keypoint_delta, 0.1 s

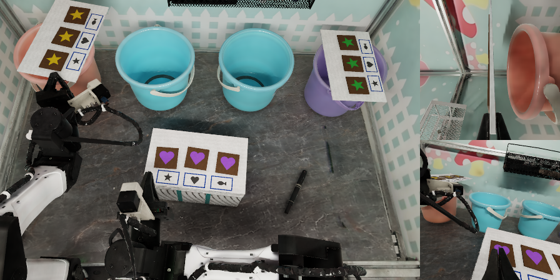R -104 640 199, -3 1 100, 98 -19 3, 0. L -349 631 445, -32 -2 95, 0 100 2, 3. Camera 873, 4 91 42, 100 -5 0

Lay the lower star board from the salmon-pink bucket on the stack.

R530480529503497500503502499 L506494484538494509538503510
